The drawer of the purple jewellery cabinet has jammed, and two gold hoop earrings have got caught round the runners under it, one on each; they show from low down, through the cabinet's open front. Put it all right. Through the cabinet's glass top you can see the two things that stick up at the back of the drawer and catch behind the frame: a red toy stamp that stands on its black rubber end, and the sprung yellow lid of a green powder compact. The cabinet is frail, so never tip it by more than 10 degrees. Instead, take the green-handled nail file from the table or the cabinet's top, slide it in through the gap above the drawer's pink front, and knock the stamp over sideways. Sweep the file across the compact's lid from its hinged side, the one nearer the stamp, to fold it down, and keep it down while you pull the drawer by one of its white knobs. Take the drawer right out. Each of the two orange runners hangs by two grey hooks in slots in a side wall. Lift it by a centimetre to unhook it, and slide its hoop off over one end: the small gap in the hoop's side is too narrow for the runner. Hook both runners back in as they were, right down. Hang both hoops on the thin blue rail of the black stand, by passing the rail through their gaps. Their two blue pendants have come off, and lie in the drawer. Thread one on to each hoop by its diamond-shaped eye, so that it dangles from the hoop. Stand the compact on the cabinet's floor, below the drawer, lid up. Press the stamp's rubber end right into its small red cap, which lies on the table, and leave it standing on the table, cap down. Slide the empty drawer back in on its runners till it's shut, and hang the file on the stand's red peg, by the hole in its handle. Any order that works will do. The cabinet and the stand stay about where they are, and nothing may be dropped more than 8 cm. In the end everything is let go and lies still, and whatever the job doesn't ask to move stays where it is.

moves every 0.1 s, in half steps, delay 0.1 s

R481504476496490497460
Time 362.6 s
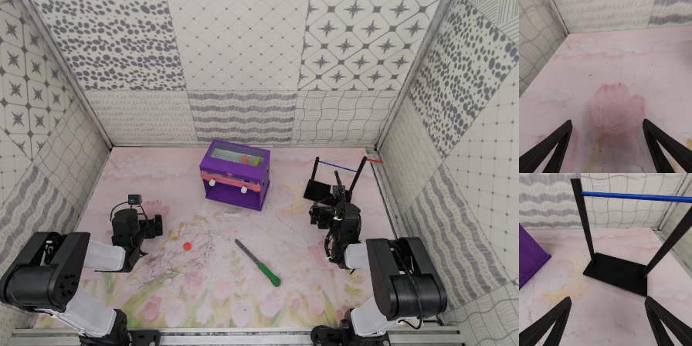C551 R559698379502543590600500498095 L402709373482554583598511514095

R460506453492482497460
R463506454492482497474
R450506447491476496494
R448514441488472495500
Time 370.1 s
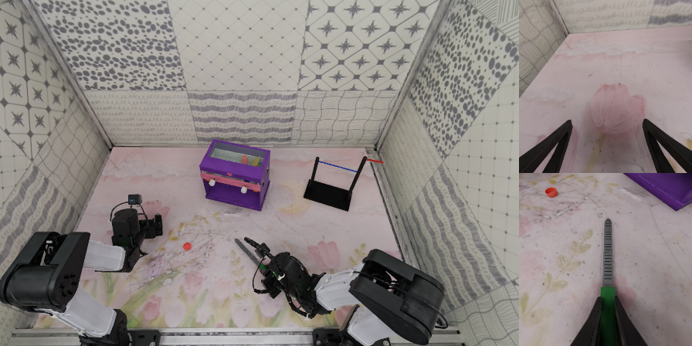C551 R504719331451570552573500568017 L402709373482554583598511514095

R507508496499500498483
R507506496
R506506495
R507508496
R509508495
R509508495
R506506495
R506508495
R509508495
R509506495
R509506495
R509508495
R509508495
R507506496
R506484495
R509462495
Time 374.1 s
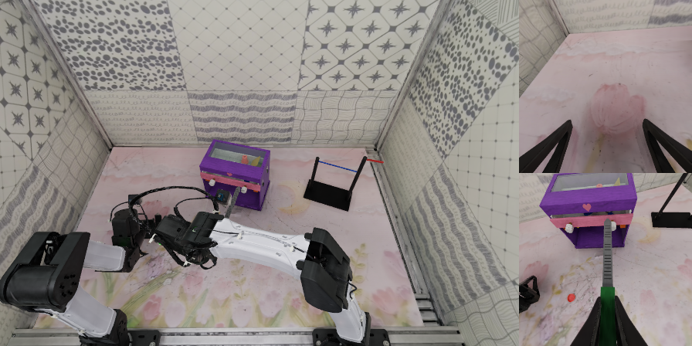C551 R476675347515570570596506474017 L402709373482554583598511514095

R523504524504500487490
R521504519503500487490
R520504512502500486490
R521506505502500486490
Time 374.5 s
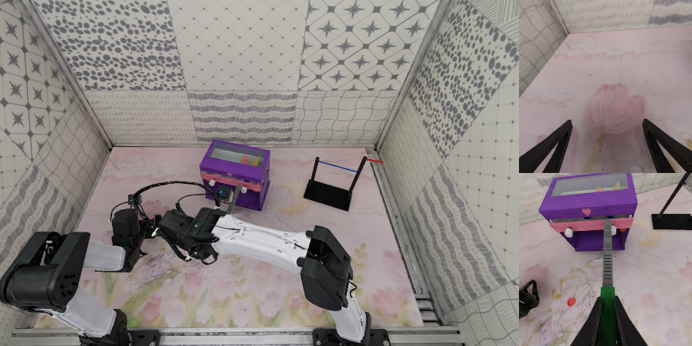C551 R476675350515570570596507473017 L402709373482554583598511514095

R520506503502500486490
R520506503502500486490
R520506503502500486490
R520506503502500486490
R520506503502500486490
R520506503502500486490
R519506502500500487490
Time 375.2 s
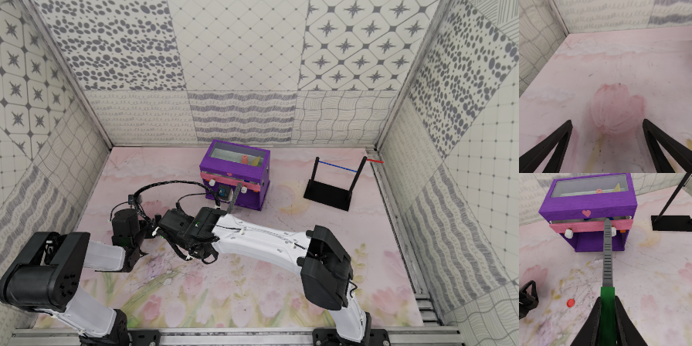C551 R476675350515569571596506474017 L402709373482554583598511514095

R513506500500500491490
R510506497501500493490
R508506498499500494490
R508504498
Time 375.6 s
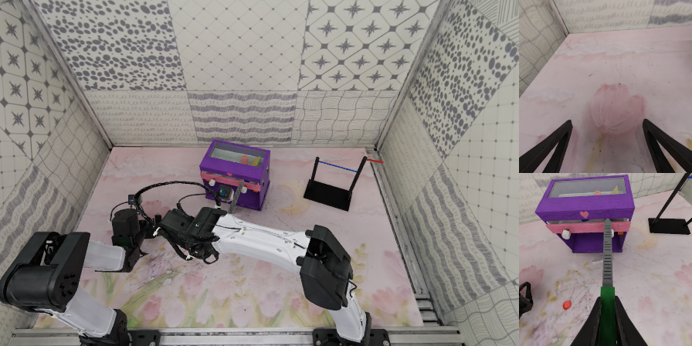C551 R478675350517568571596503474017 L402709373482554583598511514095

R506504499
R506504499
R506504499
R506504499
R506504499
R506504499
R506504499
R506504499
R505504497
R505504497
R504504498
R504502498
R502504499
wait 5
R502508508501500497490
R503516514
R501516515
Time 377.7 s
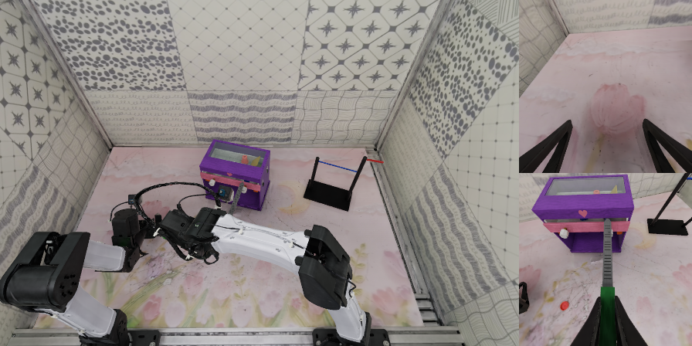C551 R478676351519568571596501474017 L402709373482554583598511514095

R499516516504500498490
R495510516
R493510517
R493510517
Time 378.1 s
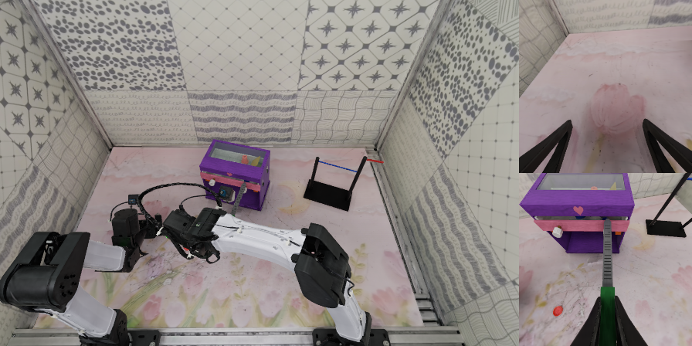C551 R479679352521567571596498474017 L402709373482554583598511514095

R494512514
R495514512
R493510508
R492504506
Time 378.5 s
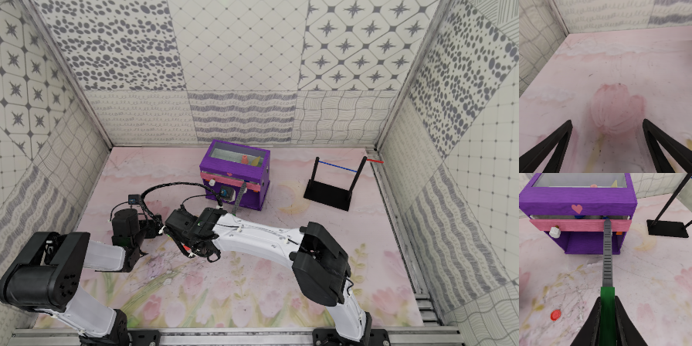C551 R480681354521567571596498473017 L402709373482554583598511514095

R492500506
R493498504
R493500504
R495500503
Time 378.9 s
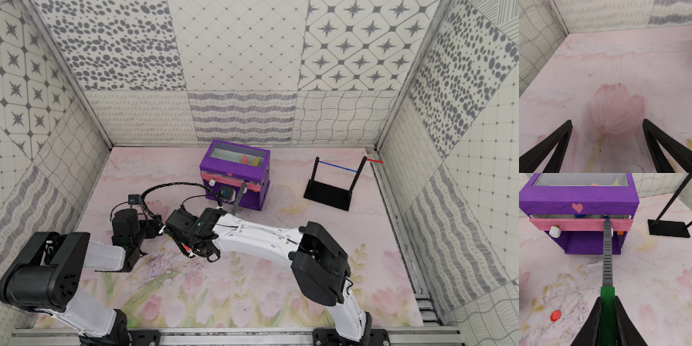C551 R479681354521567571596498474017 L402709373482554583598511514095

R495500503
R495498503
R495498503
R495498503
R495498503
R495498503
R495498503
R496500502
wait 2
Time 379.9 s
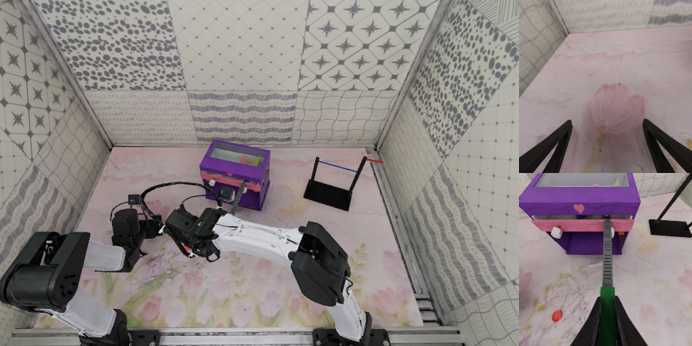C551 R479681355520567572596499474017 L402709373482554583598511514095

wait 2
R502498508
R503498514
R503496519
R503496519
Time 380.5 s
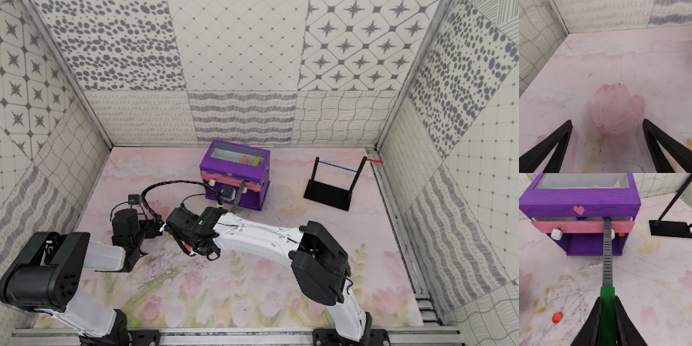C551 R479681356520567572596499473017 L402709373482554583598511514095

R497496513
R495494512
R494494514
R494492514
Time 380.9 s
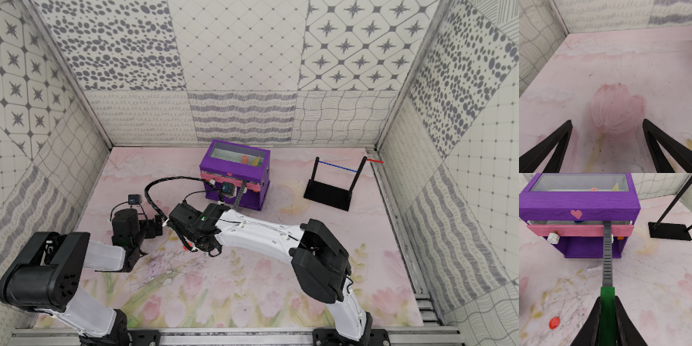C551 R480681358521566572596498473017 L402709373482554583598511514095

R492492511
R491492505
R487490502
R487492502
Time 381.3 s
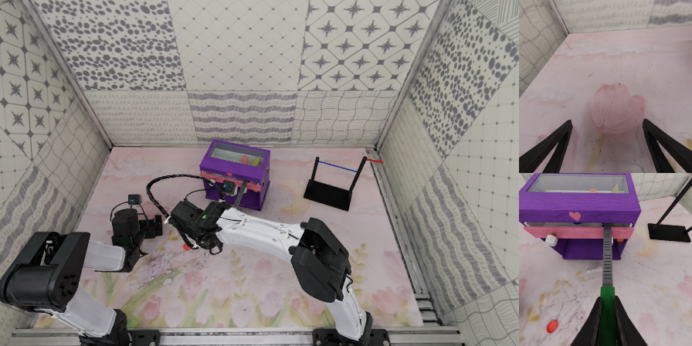C551 R481681359522566572596497473017 L402709373482554583598511514095

R489492501
R489492501
R489490501
R489490501
R489492501
R489492501
R489492501
R489492501
R489492501
R490492503
R492494502
R496498500
hold
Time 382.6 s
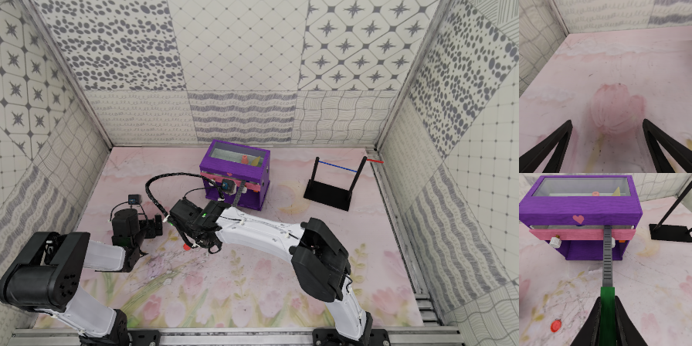C551 R480681360521566572596499473017 L402709373482554583598511514095

hold
R501498515 L500500500500500500460
R506498530 L500500500500500500460
R509498545496500502490 L500500500500500500463
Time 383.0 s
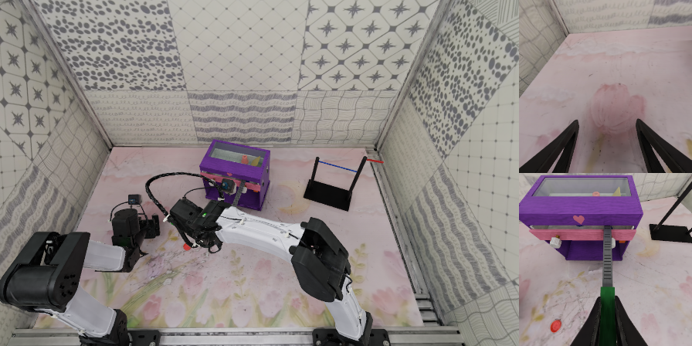C551 R480680361521566572596499474017 L402709373482554583598511514067

R510498551 L500500500500500500484
R506496551 L500500500500500500491
R504498547
R504498547
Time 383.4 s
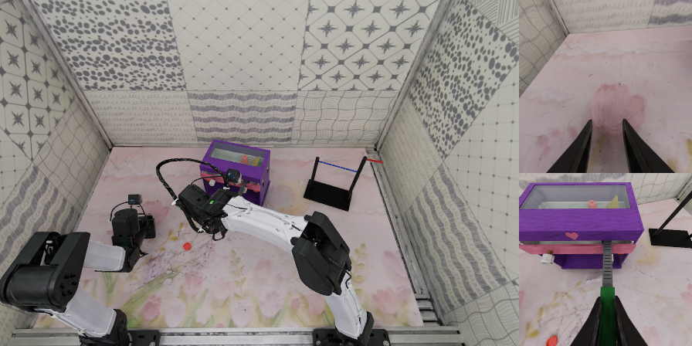C551 R483680369522567571596498472017 L402709373482554583598511514041

R504498547
R503498550497498504490
R500498549
R486498539
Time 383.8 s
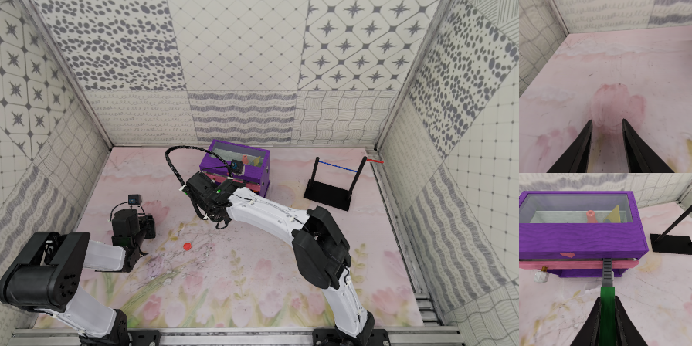C551 R485680377522567570596498472017 L402709373482554583598511514041

R474498524
R463500512
R462500506
R462500501
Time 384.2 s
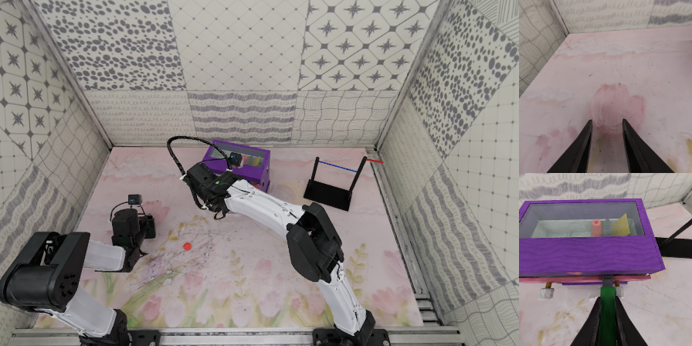C551 R483680383522567570596499471017 L402709373482554583598511514041

R461500498
R461500498
R462500497
R481500489
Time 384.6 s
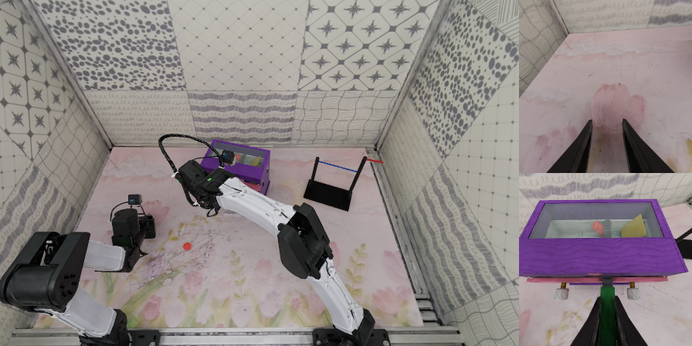C551 R477680385521568570596499472017 L402709373482554583598511514041

R500500482
R521502476
R536500470
R547496465 L523482502499508498500
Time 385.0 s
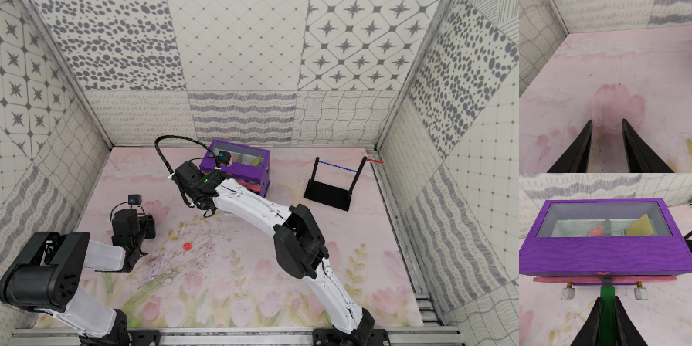C551 R476680384521566572596499472017 L402709373482554583598511514041

R549494464495498503490 L546464502498518496500
R540492473496498506490 L567446504498526496500
R532492479496498506490 L573434508500528496500
R529492486496500506490 L572444506495528496500
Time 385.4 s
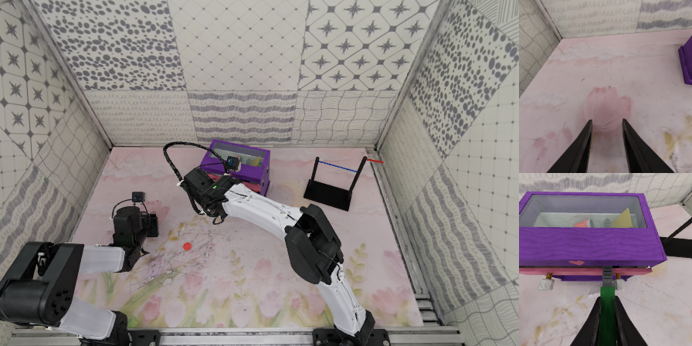C551 R483681380522567571596497473017 L409703374489553584599510506041

R527492486498498505490 L572454500491528496500
R528492484 L572456497489530496500
R529492486 L572454495490530498500
R527494486 L573448494492530497500
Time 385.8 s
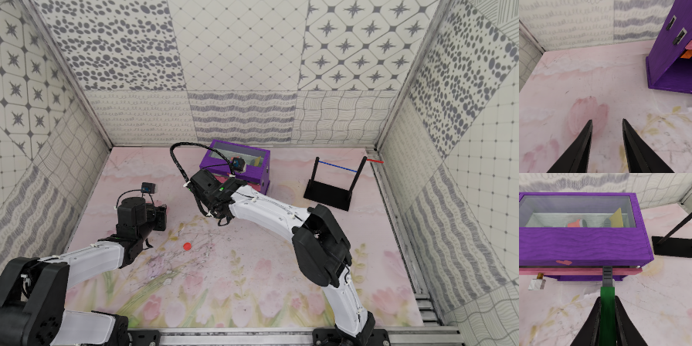C551 R486681379522567571596498473017 L420695375503554584599507492040

R529494487 L574448496492530497500
R531494486 L572448495492530497500
R533494485 L572446497494530496500
R533494485 L573444494494532496500
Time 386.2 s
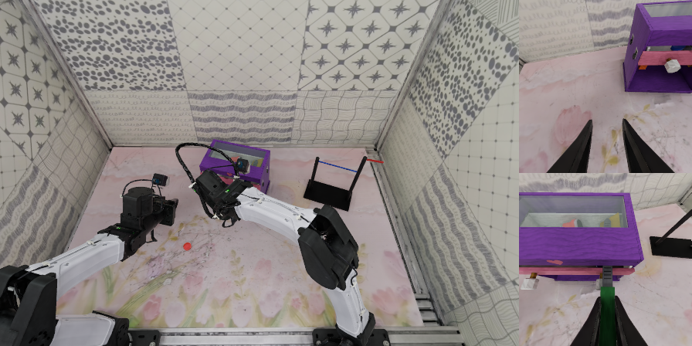C551 R489681378521567571596498473017 L432686375516556582597505478040

R532494484 L572444495494532496500
R524494486 L576444500496530497500
R516494487 L578450503496528497500
R509494491 L570466505495524498500
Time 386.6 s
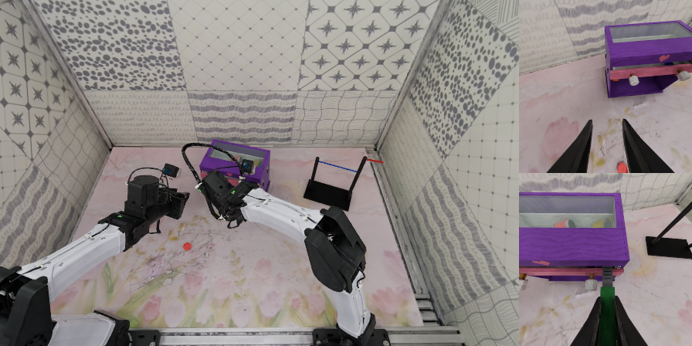C551 R493681377522567571596498473017 L443677376529556578593502464040

R508494489 L555494515493516499500
R508494489 L540514522494508501500
R508494489 L536520527
R508494489 L528510524
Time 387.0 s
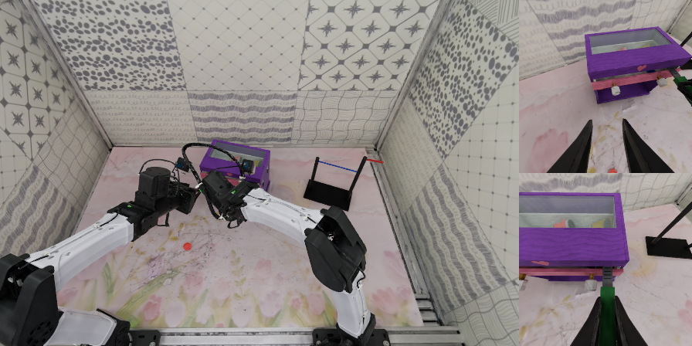C551 R493681377522567571596498473017 L451677378535558573590501456040

R508494489 L523496527504498498500
R507494492 L518486527507496496500
R504496494 L517488529506496495500
R501498497 L514490529506494495500
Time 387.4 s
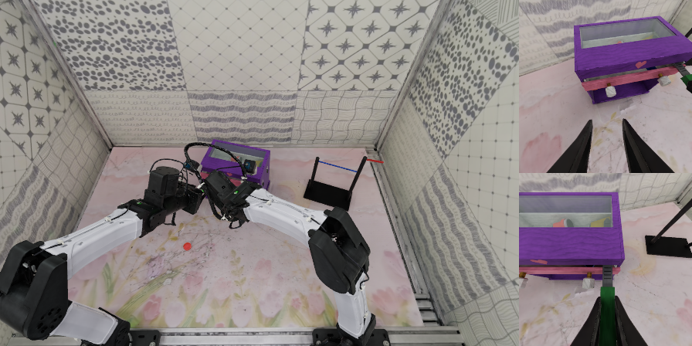C551 R494680376520568571596499473017 L455680380536560571589500455040

L512492528507494496500
L514490527507494496500
L514490527507494496500
L510486524507496496500
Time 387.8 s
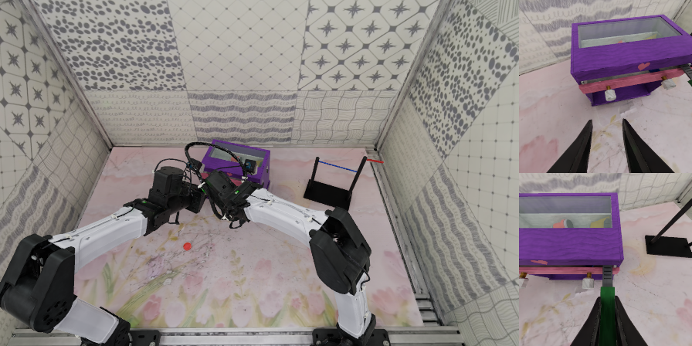C551 R494680376520568571596499473017 L456682382535560572590500456040

L508484521507496496500
L505482518507496496500
L505482515505498497500
L505484515505498497500
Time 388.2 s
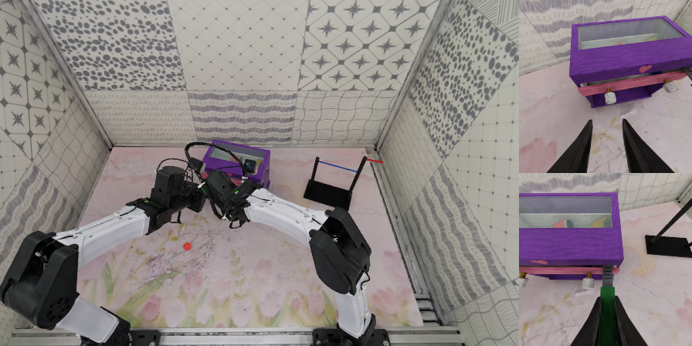C551 R494680376520568571596499473017 L457682383535560572590500457040

L505484513505498497500
L505488513
L505488513
L505488513
L504488512
L504488512
L504488512
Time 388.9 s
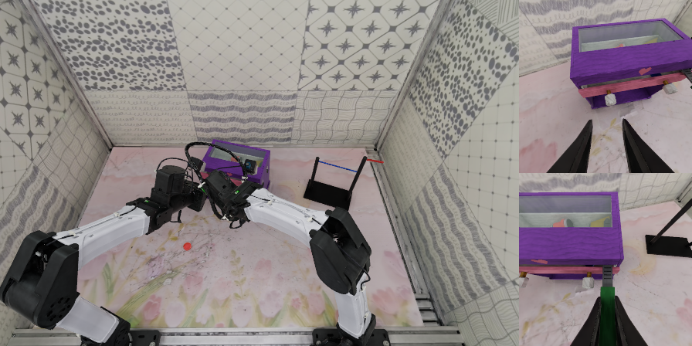C551 R494680376520568570596499474017 L457681383535559573590500457040

L503488510
L503488510
L503488510
L503490510
L503490510
L502490508
L502490508
L502490508
L502490508
L502490508
L502492508
L503494505
hold
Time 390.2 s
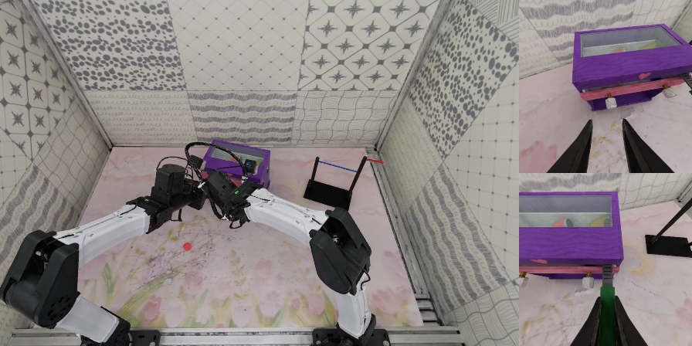C551 R494680376520568570596499474017 L457680384535558574590500457040

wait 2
L511508512500496500500
L518514522500494500500
L523518527500492500500
L512514519502492499500
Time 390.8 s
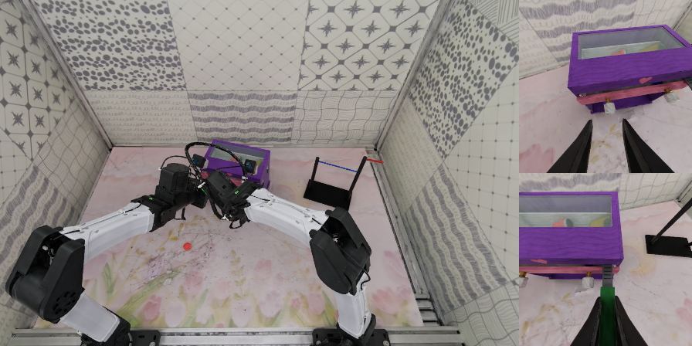C551 R494680376520568570596499474017 L459681386534558574591500458040

L506508517502492499500
L505504518504492498500
L507506519502494499500
L507508514
